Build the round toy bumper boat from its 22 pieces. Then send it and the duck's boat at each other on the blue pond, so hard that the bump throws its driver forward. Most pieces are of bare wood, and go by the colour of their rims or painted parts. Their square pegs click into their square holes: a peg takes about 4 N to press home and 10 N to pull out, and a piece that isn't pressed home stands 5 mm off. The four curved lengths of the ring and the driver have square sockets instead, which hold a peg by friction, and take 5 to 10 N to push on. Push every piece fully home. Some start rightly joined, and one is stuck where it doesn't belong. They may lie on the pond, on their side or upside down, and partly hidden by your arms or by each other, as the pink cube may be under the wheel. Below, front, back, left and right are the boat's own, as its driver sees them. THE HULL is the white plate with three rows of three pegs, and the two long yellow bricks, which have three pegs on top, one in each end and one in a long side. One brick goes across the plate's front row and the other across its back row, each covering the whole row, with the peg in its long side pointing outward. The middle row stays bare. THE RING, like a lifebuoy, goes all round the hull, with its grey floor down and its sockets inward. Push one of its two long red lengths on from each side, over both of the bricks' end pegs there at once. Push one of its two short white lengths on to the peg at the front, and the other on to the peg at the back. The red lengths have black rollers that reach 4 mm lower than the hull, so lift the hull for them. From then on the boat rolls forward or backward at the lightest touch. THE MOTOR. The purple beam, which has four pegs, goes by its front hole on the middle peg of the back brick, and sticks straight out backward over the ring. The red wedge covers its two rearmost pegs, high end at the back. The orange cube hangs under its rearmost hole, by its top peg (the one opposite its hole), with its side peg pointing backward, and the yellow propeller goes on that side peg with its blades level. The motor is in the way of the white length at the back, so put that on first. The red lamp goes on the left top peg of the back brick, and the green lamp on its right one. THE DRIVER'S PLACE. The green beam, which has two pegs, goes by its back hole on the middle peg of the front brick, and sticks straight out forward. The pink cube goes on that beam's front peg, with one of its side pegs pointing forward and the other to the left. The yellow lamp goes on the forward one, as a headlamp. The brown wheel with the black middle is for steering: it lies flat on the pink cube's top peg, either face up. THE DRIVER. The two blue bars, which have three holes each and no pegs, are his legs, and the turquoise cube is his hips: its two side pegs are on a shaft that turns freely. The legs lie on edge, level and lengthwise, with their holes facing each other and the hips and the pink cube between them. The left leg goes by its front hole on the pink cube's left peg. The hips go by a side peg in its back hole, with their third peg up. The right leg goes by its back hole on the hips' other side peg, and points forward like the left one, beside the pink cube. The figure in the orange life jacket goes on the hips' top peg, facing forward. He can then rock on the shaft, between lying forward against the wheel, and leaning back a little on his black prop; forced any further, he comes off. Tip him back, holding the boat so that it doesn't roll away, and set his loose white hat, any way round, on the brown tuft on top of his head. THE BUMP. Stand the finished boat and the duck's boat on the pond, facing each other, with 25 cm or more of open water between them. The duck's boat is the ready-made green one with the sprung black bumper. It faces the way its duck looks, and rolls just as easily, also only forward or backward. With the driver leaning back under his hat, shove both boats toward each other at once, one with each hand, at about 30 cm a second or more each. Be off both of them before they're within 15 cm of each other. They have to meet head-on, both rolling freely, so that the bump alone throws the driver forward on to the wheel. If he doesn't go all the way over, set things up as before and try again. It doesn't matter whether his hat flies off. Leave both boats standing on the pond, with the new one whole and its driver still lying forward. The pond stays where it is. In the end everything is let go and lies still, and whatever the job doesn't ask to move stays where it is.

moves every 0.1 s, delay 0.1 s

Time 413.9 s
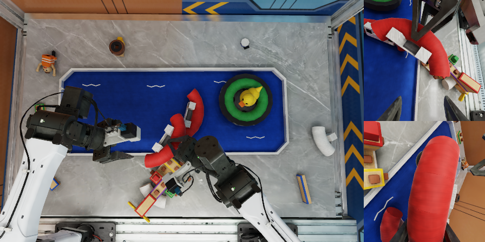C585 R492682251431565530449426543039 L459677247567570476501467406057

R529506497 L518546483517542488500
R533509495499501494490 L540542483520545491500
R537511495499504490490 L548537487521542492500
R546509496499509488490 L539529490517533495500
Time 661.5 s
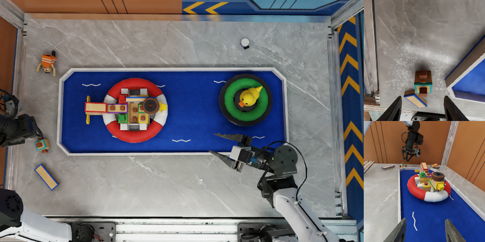C585 R518680251405508530529484594049 L378703252511596474593499537057

R500502499 L498517500503497500500
R500502499 L498516504504498501500
R500502499 L499516503504499500500
R500502499 L499514503504499500500
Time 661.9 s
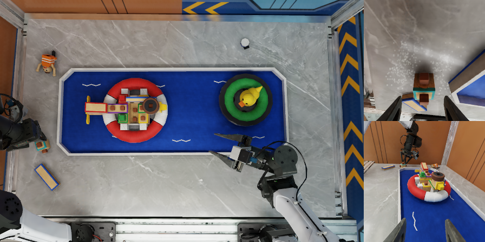C585 R518680251405508530529484594049 L378707250512596473592499539057

L498510505504499500500
L498509505504499500500
L498509505504499500500
L499511503
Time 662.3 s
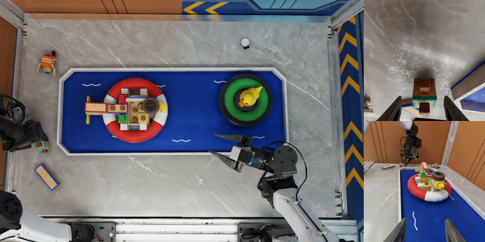C585 R518680251405508530529484594049 L378710250511596474592499539057

L499511502
L499508503502501500500
L499506504
L499504505
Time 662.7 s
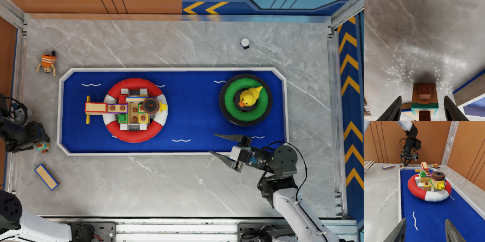C585 R518680251405508530529485595049 L379712249512596474592499539057

L500504505
L500503505
L500503505
L500503505
L500503504
L500503504
L500503504
L500503504
L501503504
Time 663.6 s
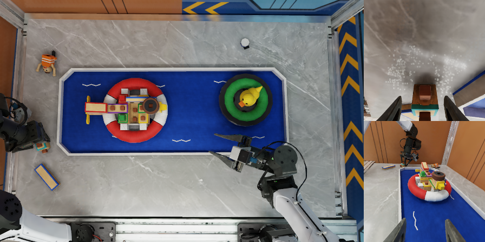C585 R518680251405508530529485595049 L378712250511596475592499539057

L501503503
L500503503
L500503503
L501503503
L501503503
L501503503
L500503503
L501503503
L500503502
L501503502
L501503502
L501503502
L500503501
L500503501
L500503501
L501503501500501500460
L501503501500501500460
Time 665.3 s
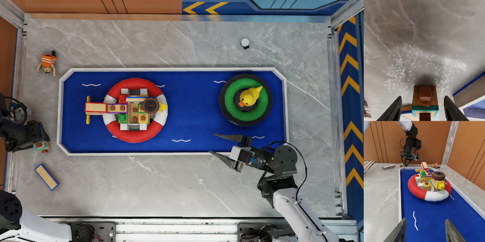C585 R518680251405508530529485595049 L378712250511596475592500539048

L501502501500501500461
L500502501500501499470
L500503501500501499470
L500502501500501499470
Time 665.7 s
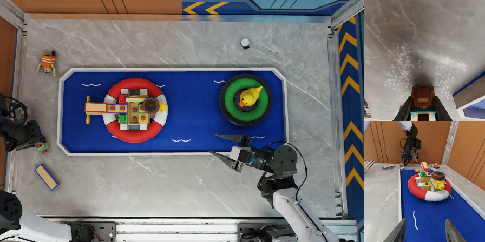C585 R518680251405508530529485595049 L378712250511596476592499539030

L501502501
L501502501
L500502501
L500502501
L500502501
L501502501
L501502501
L500502501
L500502500
L500502501
L500502501
L500502501
L500502501
L500502501
L500502500
L500502500
L500502500
L500502500
L500502500
L500502500
L500502501
L500502500
L500502500
L500502500
L500502500
R494500504 L502490502500501500490
R489501507500500501500 L504477504502502499490
R484500509 L510460511506505498490
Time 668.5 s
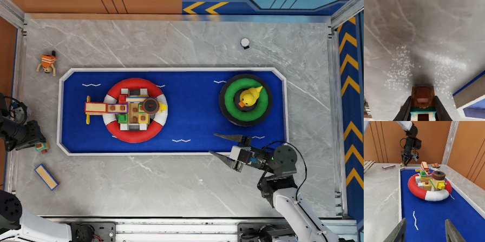C585 R518681251405509530529486595049 L378711251511597476593499538030

R482496512503502502500 L517448516509508497490
R488491510504502502500 L531440524515515495490
R496490508504503501500 L542435530519519492490
R499489507504503501500 L553439532520524489490
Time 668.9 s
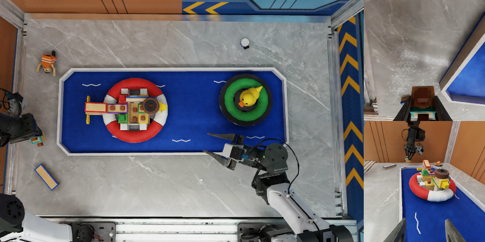C585 R514684252405509529528488595049 L383698259510599487596493526030

R499489506504502501500 L560446532520527487490
R499489506504502501500 L566454529520530486490
R499489506504502501500 L570457527521531485490
R499489506504502501500 L572458527522533484490
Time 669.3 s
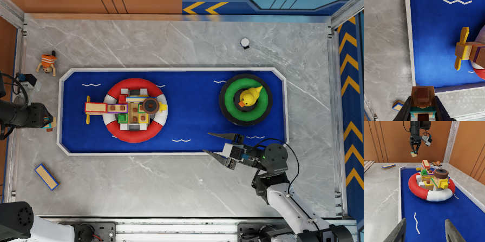C585 R514684252405510529528488595049 L401686270520598501598480495030

R499489506504502501500 L574457528524533484490
R499489505504502501500 L576459524524534483490
R499489505504502501500 L578463519523535482490
R499490505504501501500 L580465515523535481490
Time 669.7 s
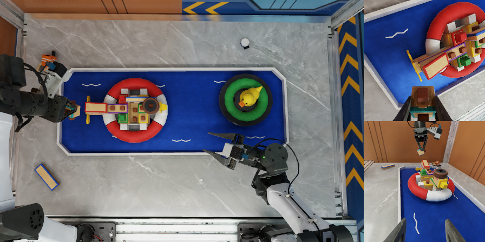C585 R514684253405509530529487595049 L423678277536593508586471459030

R499490504503501501500 L581467513524535480490
R499490504503501501500 L582469509524535480490
R499490504503501501500 L583468506524536479490
R499490504503501501500 L583471499524536478490
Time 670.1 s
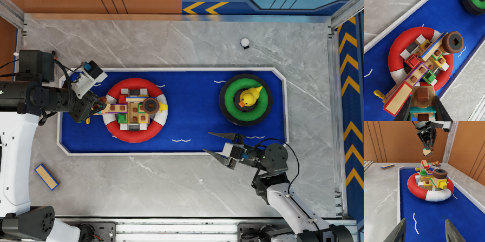C585 R514683253405509530529487595049 L446673278553585507561468427030

R499490504503501501500 L582475495523536477490
R499490504503501501500 L581482489522536476490
R499491503503501501500 L581486484521536475490
R499493502 L579492478520535474490
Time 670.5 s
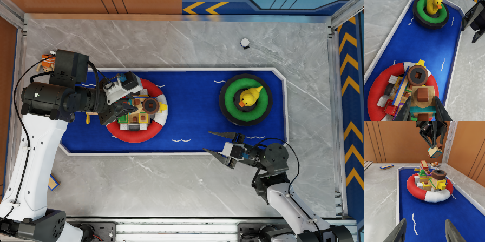C585 R514682254405509531530486594049 L470669274569572500524477406030

R499496500 L578495474521535473490
R499498500 L570500469521534472490
R499498500 L564500466522532471490
R499498499 L550504469519527473490
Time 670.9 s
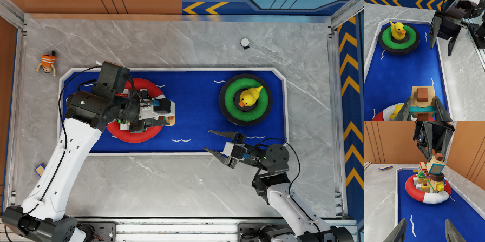C585 R514681254406508532530486594049 L490672266579560486492488401030

R499498499 L539506472517522476490
R499498500 L525502480515515480490
R499499500 L517499485512511483490
L509492494509506487490
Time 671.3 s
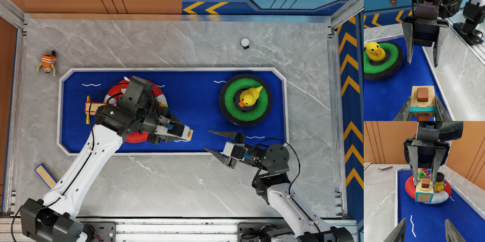C585 R514681254406508532530486594049 L500682256583549474470500404030

L505484500507503490490
L504482501505502492490
L503483499503502493490
L503483497503502493490
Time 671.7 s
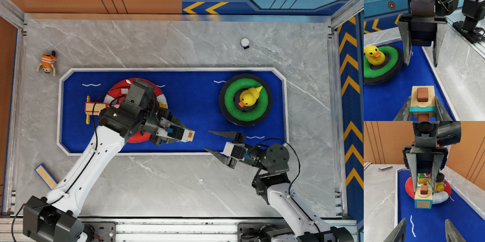C585 R514681254406508532530485594049 L501683257584547475469505405030

L503483497503502493490
L503483497502502493490
L503483496502502493490
L502484496502502494490
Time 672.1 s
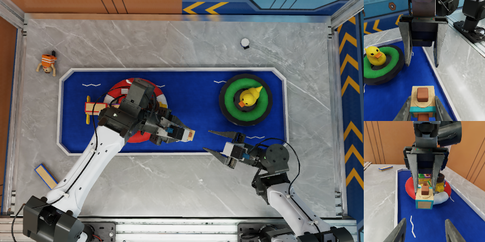C585 R514681254405508532530485594049 L502682257585547476469506405030

L502484496502502494490
L502484496501502494490
L502484496501502494490
L502484495501502494490
L502484495501502494490
L503484495501502494490
L502484495501502494490
L502484496501502494490
L502484496501502494490
L502484495501502494490
L503484495501502494490
L502484495501502494490
L502484496501502494490
L502484496501502494490
L502484495501502494490
L502484495501502494490
L502484495501502494490
L502484496501502494490
R493503502500499501500 L502484495501502494490
R488506505499499502500 L502485496502502495490
R489507505 L502486496502502495490
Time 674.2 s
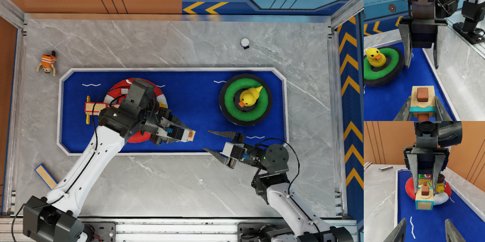C585 R512681254405507530529484594049 L502682257585546475469506405030

R490509505498500503500 L502486497502502495490
R492507505498500503500 L501486497502501495490
R491508505498500503500 L501486497502501496490
R493506504498500503500 L501487497502501496490
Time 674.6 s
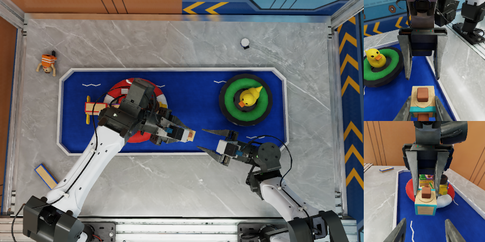C585 R509683255405505529528486595049 L502682257585546475469506405030

R494505503 L501487497502501496490
R494506503 L501487497502501496490
R494507503499500502500 L501487497502501496490
R498507502 L501487497502501496490
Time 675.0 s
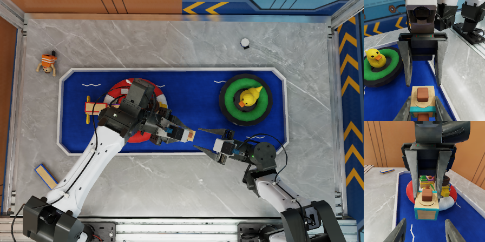C585 R507684256404503528528487595049 L502682257585546475469506405030

R502507500 L501487497502501496490
R503504500 L501488498502501496490
R503505499 L501491499501501497490
R502506499497500499500 L501497499
